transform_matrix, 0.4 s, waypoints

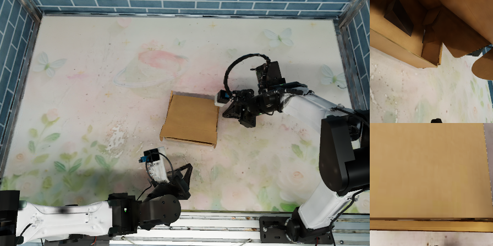R 340 -121 31, 6 64 -77, 99 -11 -2, 0. L 152 0 101, 72 -55 -43, -1 -63 78, 0. Camera 0 9 839, 36 0 -93, 2 -100 0
right matrix: 0.092 0.994 0.055 0.340 0.762 -0.106 0.639 -0.121 0.641 -0.017 -0.768 0.031; gripper: 0.000
left matrix: 0.695 -0.011 0.719 0.152 0.555 -0.628 -0.545 0.000 0.458 0.778 -0.430 0.101; gripper: 0.000

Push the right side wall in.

right matrix: 0.114 0.991 0.068 0.340 0.763 -0.131 0.632 -0.106 0.636 -0.021 -0.772 0.027
left matrix: 0.694 -0.011 0.720 0.152 0.556 -0.628 -0.545 0.000 0.458 0.778 -0.430 0.101
